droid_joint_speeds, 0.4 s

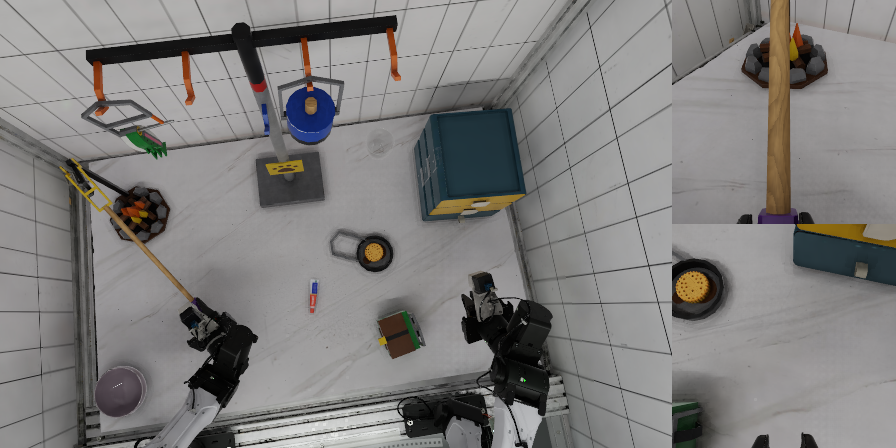R joints -26 59 52 -49 -23 -29, 268 -363 192, 63 12 -77, 18 -98 -1, 17. L joints -35 90 30 17 -60 -37, 340 243 104, 80 49 -34, 51 -86 -3, 20. Camera 283 -74 1164, 19 -3 -98, -14 -99 0

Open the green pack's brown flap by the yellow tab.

[0.00, 0.00, 0.00, 0.00, 0.00, 0.00, 0.82, 0.00, 0.01, 0.02, -0.05, 0.01, -0.01, 0.90]
